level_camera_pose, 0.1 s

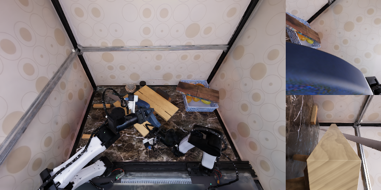R 24 752 357, -78 -1 62, 1 -100 -1, 19. L 35 526 338, 87 6 50, 35 -79 -50, 28. Camera 891, -1 76 65, 100 1 0
R506688339422499562501400499019 L509632334587506550535421450028

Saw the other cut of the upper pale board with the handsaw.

R506689339422501562498400500000 L508630335586504551533420450000
